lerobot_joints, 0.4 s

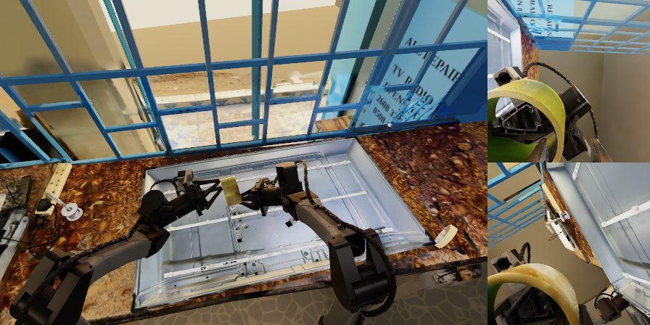R joints 13 101 66 -6 -59 80, 383 -73 186, 18 92 -34, -50 -21 -84, 10. L joints -29 100 53 53 32 -97, 384 -11 266, 47 -88 9, 2 11 99, 36. Camera -43 -66 890, 64 -4 -77, -6 -100 0
{"right_j1.pos": 13.1, "right_j2.pos": 101.0, "right_j3.pos": 66.4, "right_j4.pos": -6.5, "right_j5.pos": -59.2, "right_j6.pos": 80.2, "right_grip.pos": 11, "left_j1.pos": -29.3, "left_j2.pos": 99.8, "left_j3.pos": 53.1, "left_j4.pos": 52.6, "left_j5.pos": 32.3, "left_j6.pos": -96.6, "left_grip.pos": 39}

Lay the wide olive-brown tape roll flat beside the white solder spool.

{"right_j1.pos": 13.1, "right_j2.pos": 101.0, "right_j3.pos": 66.5, "right_j4.pos": -6.4, "right_j5.pos": -59.4, "right_j6.pos": 80.3, "right_grip.pos": 0, "left_j1.pos": -31.1, "left_j2.pos": 103.7, "left_j3.pos": 57.8, "left_j4.pos": 51.0, "left_j5.pos": 31.1, "left_j6.pos": -96.5, "left_grip.pos": 38}
